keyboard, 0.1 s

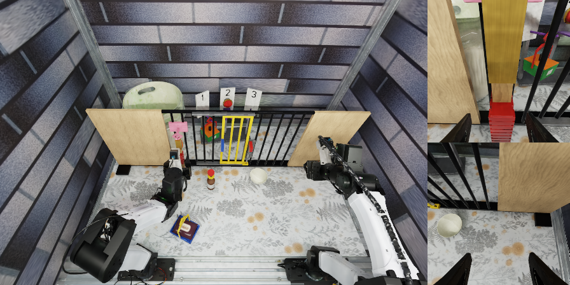R 391 655 434, -1 71 70, 100 -2 4, 67. L -138 718 507, -2 18 98, 100 0 2, 61. Camera 886, 1 77 64, 100 -1 0

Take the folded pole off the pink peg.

L> f1 w3 x1
